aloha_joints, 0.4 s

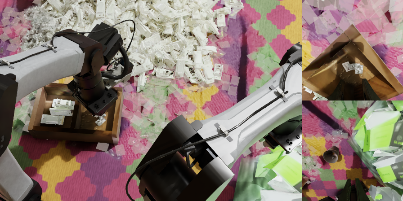R joints -36 99 92 -85 0 -1, 245 -313 182, -2 2 -100, -57 -82 0, 9. L joints -13 95 60 -54 0 15, 274 66 58, 2 -1 -100, -47 -88 0, 30. Camera -86 -175 870, 45 13 -88, 28 -96 0
[-0.232, 1.655, 1.042, -0.937, 0.002, 0.254, 0.33, -0.633, 1.719, 1.610, -1.484, -0.006, -0.025, 0.10]

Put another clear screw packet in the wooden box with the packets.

[-0.384, 1.692, 1.250, -1.039, -0.006, 0.492, 0.19, -0.633, 1.719, 1.610, -1.484, -0.006, -0.025, 0.09]
